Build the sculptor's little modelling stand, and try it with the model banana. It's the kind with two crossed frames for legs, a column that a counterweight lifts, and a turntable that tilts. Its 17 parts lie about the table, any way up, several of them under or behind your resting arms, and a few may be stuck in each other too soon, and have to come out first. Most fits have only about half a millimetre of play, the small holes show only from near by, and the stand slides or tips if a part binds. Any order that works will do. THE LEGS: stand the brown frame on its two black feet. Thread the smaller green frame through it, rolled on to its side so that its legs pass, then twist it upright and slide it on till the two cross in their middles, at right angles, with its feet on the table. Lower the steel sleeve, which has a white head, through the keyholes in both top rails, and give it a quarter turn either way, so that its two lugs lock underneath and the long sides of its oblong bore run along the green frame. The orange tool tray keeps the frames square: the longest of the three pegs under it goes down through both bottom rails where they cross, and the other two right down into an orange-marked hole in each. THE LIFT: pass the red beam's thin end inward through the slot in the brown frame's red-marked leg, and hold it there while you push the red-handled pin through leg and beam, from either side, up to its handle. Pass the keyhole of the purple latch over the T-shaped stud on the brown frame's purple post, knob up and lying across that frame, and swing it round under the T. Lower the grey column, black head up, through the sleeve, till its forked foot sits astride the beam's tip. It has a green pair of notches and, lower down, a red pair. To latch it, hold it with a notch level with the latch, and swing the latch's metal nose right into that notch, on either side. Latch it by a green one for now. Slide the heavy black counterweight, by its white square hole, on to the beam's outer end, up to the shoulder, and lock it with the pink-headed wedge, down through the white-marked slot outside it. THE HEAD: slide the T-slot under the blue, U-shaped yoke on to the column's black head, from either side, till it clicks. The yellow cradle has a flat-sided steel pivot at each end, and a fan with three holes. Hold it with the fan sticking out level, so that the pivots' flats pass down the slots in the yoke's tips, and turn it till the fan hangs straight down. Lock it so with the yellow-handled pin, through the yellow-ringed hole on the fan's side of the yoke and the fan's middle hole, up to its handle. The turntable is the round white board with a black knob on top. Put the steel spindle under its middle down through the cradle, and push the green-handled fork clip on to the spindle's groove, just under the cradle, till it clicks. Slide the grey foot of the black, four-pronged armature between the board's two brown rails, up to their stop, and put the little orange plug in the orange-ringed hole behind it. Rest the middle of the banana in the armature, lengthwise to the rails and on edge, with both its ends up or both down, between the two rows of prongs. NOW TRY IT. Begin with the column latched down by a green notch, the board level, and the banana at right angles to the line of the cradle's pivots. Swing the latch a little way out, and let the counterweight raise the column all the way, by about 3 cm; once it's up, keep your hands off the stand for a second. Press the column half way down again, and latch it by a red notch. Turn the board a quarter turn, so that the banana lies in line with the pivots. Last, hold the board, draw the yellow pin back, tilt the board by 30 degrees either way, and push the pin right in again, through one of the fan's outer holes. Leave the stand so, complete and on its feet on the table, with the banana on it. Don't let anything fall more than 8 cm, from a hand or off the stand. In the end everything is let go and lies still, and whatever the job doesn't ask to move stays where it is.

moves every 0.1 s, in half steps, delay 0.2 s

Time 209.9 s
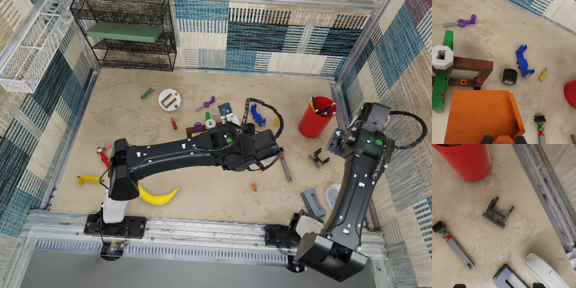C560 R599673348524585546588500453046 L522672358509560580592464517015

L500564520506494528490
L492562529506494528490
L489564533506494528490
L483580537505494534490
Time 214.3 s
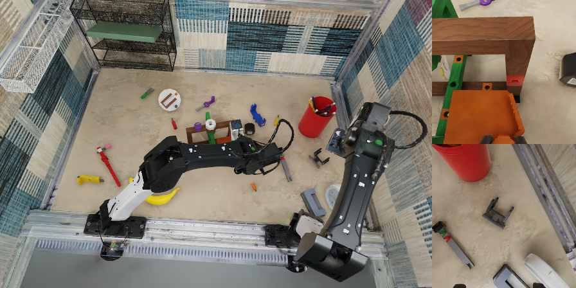C560 R599673348524585547588500453046 L520715372482562576597501522015

L481486516
L483476515501504492490
L489474515503506490490
L495478510501504492490
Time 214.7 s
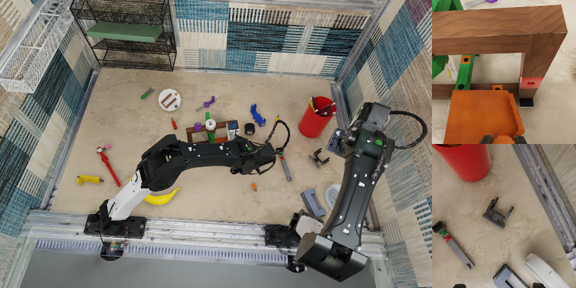C560 R599673348524585547588500453046 L516717373480562576597505522015

L499482510502504494490
L499486510500504494490
L494488506500504494490
L493488509499504492490
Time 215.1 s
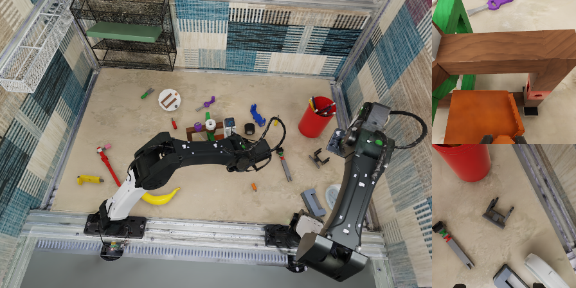C560 R599673348524585547588500453046 L514716375482562577598503521015

L497490508499504492490
L500490506499504492490
L506490504499504492490
L508490501497502492490
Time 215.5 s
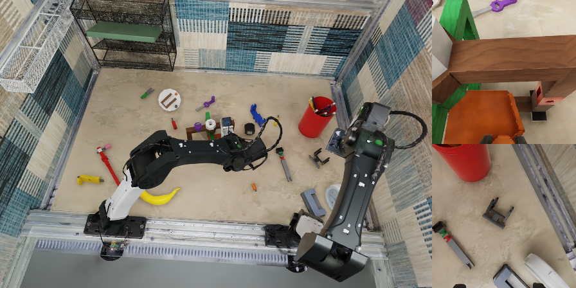C560 R599673348525585547588500453046 L511717376482561577598504520015

L508488499497502492490
L508488499497502492490
L508488499497502492490
L506490500497502492490
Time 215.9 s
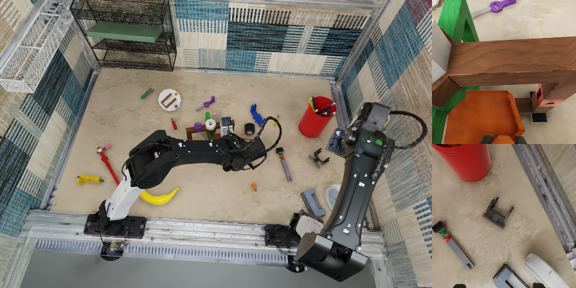C560 R599673348525585547588500453046 L511717376483561577598503519015

L504492500
hold
hold
L500504498
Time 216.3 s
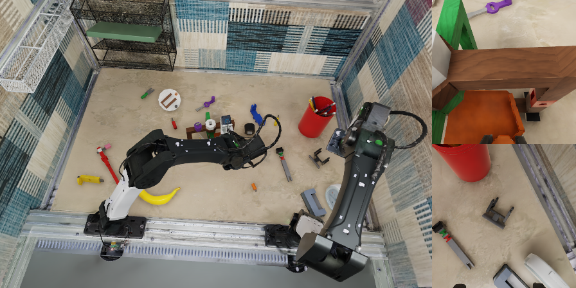C560 R599673348525585547588500453046 L512715376485562577598500519015

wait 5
L500502500500498502490
L500504500
L500504500498498504490
L502508502
